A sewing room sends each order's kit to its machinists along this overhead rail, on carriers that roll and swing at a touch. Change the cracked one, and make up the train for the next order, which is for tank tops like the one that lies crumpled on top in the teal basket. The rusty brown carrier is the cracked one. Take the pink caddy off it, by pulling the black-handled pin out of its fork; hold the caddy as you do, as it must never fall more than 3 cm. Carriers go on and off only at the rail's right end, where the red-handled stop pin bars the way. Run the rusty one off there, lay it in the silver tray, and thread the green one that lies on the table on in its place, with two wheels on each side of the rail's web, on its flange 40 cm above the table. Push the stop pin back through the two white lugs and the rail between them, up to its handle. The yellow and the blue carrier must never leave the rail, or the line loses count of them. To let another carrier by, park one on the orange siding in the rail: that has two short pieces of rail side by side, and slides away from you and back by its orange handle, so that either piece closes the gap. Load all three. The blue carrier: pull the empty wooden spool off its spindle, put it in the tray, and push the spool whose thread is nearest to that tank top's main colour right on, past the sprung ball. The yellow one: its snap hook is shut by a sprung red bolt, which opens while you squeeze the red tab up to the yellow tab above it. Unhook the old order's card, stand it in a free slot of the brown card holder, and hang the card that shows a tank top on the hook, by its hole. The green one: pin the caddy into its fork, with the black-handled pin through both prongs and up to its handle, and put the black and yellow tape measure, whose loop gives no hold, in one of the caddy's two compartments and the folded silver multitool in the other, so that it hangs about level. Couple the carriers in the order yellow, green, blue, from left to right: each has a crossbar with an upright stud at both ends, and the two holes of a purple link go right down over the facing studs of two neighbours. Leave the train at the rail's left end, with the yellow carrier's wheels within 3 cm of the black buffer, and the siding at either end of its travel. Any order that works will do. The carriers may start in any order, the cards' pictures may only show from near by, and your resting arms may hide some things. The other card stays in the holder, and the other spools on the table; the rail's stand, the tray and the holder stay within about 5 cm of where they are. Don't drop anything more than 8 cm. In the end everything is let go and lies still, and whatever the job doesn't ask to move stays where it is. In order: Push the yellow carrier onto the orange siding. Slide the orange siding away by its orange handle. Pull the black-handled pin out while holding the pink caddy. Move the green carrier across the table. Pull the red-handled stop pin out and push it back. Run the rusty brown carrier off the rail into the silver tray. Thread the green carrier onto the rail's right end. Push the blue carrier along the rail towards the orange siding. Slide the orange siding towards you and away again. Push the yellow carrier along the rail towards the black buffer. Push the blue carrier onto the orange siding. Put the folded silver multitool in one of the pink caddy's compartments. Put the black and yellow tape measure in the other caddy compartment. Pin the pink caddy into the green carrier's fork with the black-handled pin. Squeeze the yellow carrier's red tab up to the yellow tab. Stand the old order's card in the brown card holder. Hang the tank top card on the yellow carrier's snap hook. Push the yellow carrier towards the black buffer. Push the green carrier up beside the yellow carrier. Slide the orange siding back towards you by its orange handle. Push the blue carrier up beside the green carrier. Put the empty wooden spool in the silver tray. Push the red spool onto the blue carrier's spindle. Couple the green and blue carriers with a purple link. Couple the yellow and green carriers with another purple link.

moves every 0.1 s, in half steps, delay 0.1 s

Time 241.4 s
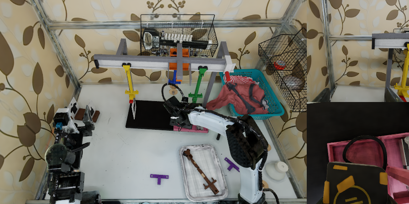C550 R529708386511587548597501476066 L427626351490480597600499510068

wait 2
R507502497
R514508493499500498490
R514514493
R515522490497498495490
R510526488
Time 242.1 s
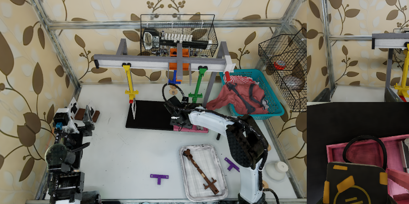C550 R530709386511587548597501476066 L427626351490480597600499510068

R508530489
R508532489
R508532489
R504522494498500496490
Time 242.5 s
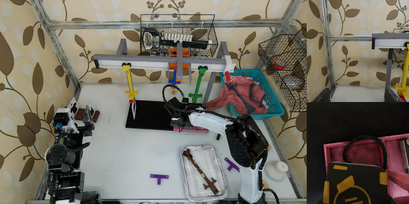C550 R530711386510587549597501477066 L427626351490480597600499510068

R501512497499500498490
R503508496
R503508496
R503508496
R503508496
R503508496
R503508496
R503506496
R503506496
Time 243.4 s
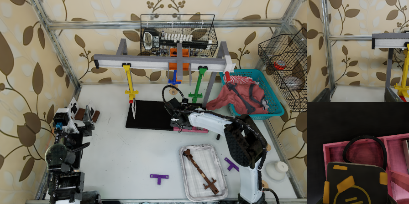C550 R529712387510587549597501477066 L427626351490480597600499510068

R503504496
R503504496
R503504496
R505504496
R505504496
R503504496
R502500499
hold
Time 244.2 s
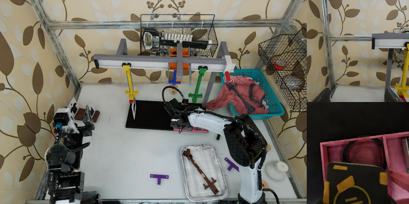C550 R530712386511587549597500477066 L427626351490480597600499510068

hold
R500498500500500500514
R500500500500500500511
R500500500500500500510
hold
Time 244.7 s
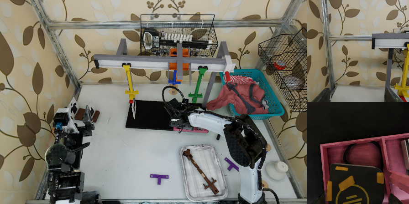C550 R530712387512586550597500477077 L427626351490480597600499510068

R499502494
R500502496
R500502496
R500502496
R499502494
R499502494
R500502496
R498502496
hold
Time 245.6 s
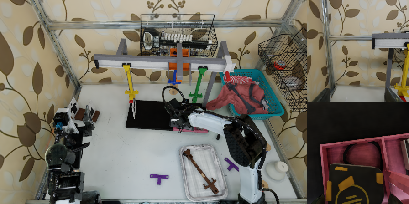C550 R530712386512586549597500477077 L427626351490480597600499510068

hold
hold
hold
R499490489 L515508504500504500482
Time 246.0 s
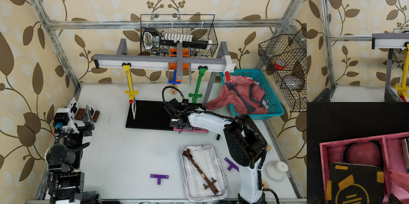C550 R530712386511587549597500477077 L427626351490480597600499510068

R501482479500502500500 L529518508497508499482
R502466463 L560540518494516501490
R499450452 L580558528492518502500
R495440429 L605578538489522505500
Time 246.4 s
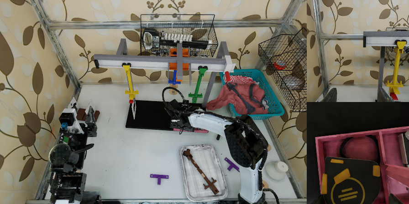C550 R530711382512588547597498478077 L437631353501482598600499499051

R496440413505504502500 L613586545489522505500
R530464416508510498474 L616584546492522506500
R565486433513516496474 L617574543495522504500
R611508459521522492486 L620562542501524502500
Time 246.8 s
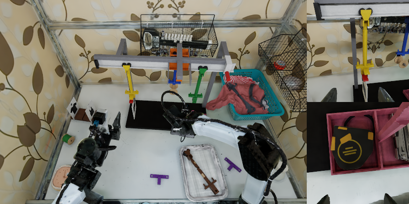C550 R532705368511587548598499479052 L459650361521497598598503480051

R633518482529526495500 L626552539504528498500
R648516497536528496500 L627546538505530496500
R647512504540528496500 L631542536506532495500
R628504511542522495500 L637526535508536489500
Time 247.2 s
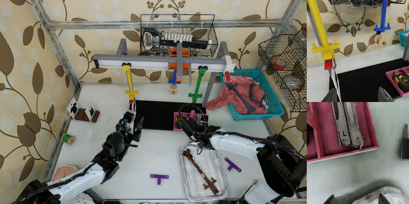C550 R557712360522583551594496466052 L480671368535510593593506464051

R612500515540518496500 L646516540509538487500
R577492521536512496500 L652516542509540487500
R552486524530508497500 L653526539505542487500
R522478527523504498500 L653538537499542489500
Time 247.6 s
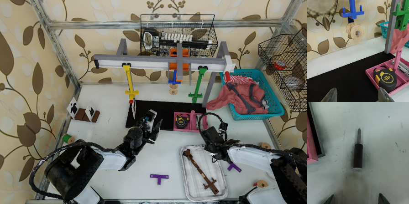C550 R573716358529576558590498457052 L503682376552513584585505447051

R510478524520502499500 L654546534497544493500
R505480520515502499500 L645548528495542494500
R506484513513502498500 L631550523494538496500
R507486510510502497500 L599542512494530496500
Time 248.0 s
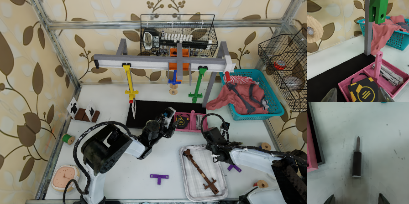C550 R573715360528574562591501458052 L525691384567514573573501432051

R507486510508504498500 L575536504493524499500
R506488508508504498500 L545526496494516501500
R503492507 L526520494494510501500
R502494504 L514516493494508501500
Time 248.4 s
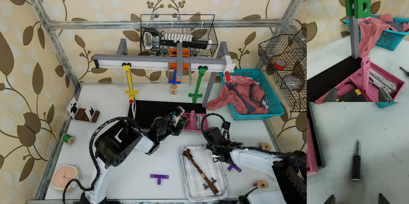C550 R574713361529571564590501457052 L533693385573514567567500426051

L512516492496506500500
L511516495496504502500
L511514495
R499504498 L509512496
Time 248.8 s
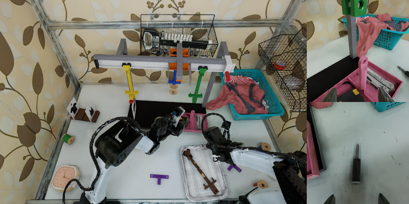C550 R574713362530570565590502457052 L534695385574515566566500425051

L506508495
L504504498
hold
hold
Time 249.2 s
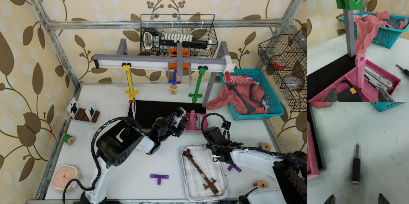C550 R574713361530570565590501457052 L535695384574516565566499425051

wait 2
R500508500497500499500 L501502502
R501512502 L502504504
R502518508496500500500 L507508510
R502522513 L511510513500498500500
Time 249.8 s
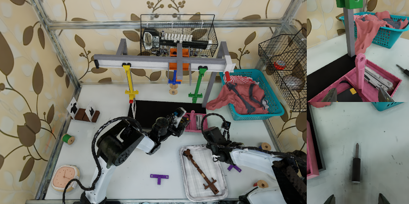C550 R574714362530571564590501457052 L535696385574516565566499425051

R504524522 L514514515
R503522530500498504500 L517516516
R501520539503498505500 L519518517
R496516546505498506500 L519518517498496501500
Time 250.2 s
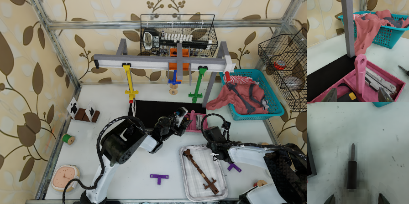C550 R577718364532571562589500454052 L539699387575516564565499424051

R492514544504496505500 L519518517
R491510542505496506500 L519518517
R493504532504496505500 L514518520
R499504521504498503500 L511518517
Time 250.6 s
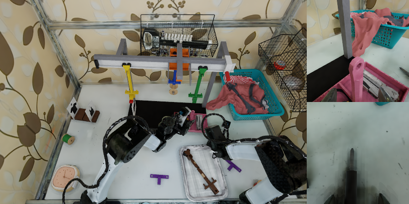C550 R579722368533571562588500453052 L543701389575516564565499424051

R496502515 L506514513
R495502512 L506508508500498500500
R494502510 L503504505
R495502507 L500502504
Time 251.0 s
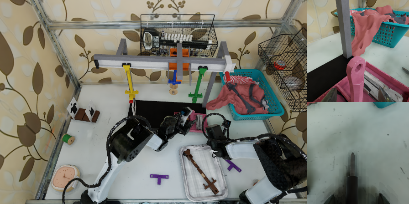C550 R579722369533570563588501453052 L544703390575516564565498424051

R495502507
R495502507 L497500504
R494502505
R495502504
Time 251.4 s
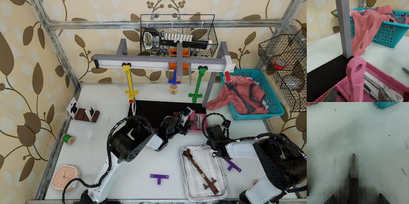C550 R579722369532570563588501453052 L544703390575517564565498424051

hold
hold
hold
hold
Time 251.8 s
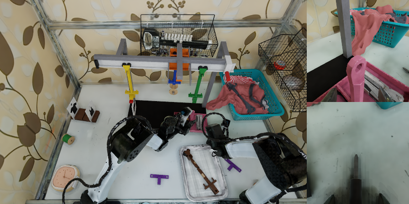C550 R578722370532571563589502454052 L544703390575517564565498424051

hold
R499500498499500498460 L498498501500498500460
R499500498499500498460 L500498500500500500460
R501502497499500498468 L500498500500500500468
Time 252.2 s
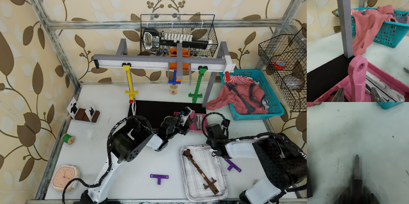C550 R578722370531571564589502454014 L544703391575517565566498425014

R502502495499500498487 L500498500500500500487
R502502495499500498488 L500498500500500500487
R502502495499500498488 L500498500500500500487
R505502496499500498488
R505502496
R505502496
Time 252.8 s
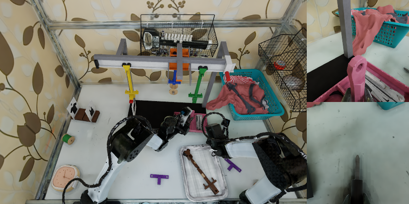C550 R578722370531571564589502454013 L544703391575517565566498425014

R502502495
R503502496
R505502496
R505502496
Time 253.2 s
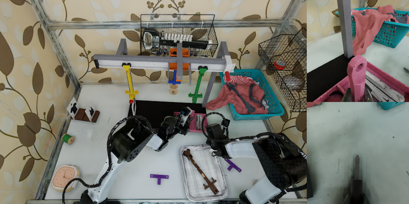C550 R578722370531570564589502454013 L544703391575517565566498425014

R502502495
R502502495
R503502496
R503502496
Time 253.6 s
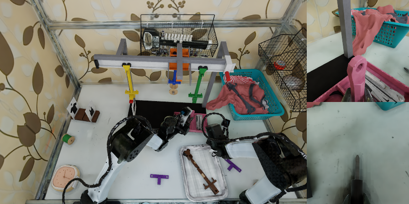C550 R578722370532570564589502454013 L544703391575517565566498425014

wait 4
R498486496 L500490500
R496470497 L500482500
R494444505503502507490 L496470506
R488420521512504516490 L494458510502498499490
R462406536533502540490 L492444520
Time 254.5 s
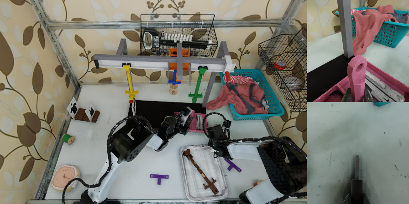C550 R580720366533573560589498454013 L544703391574517564566498425014

R441404538547502560490 L494432525
R422408509555496576490 L496422524505500497490
R409408482556492584490 L494416525508500494490
R397412481555486591490 L494414521510498493490
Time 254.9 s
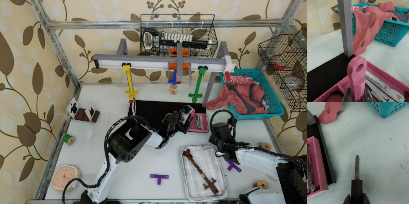C550 R573709364514567573585530457013 L544702392574523563565497424014

R391410495554482598490 L494412519513498489490
R398416527551478600490 L495418518513498489490
R403414547549474601490 L497424517514498489490
R408392571550466603490 L497424517514498489490
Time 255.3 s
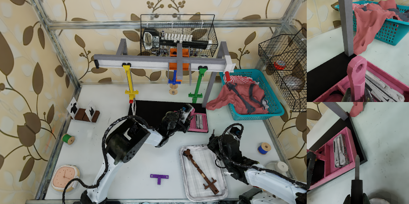C550 R561706361483554582568567470013 L544702392574525563566497425014

R416368583554464603490 L497424517516498488490
R412336565555458600490 L497424517516498488490
R407316541556456597490 L497424517516498488490
R406304508549458587490 L497424517516498488490
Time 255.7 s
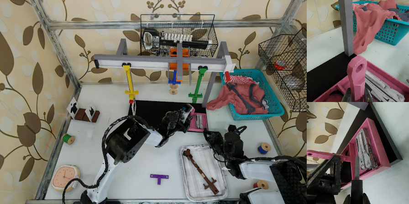C550 R552700369456533584535592482013 L544702392574525563566497425014

R412312483539462575490 L497424517516498488490
R429338477527468560490 L497424517514498489490
R439360476519474549490 L500426513516498488490
R462392499515484535490 L505430511516500488490
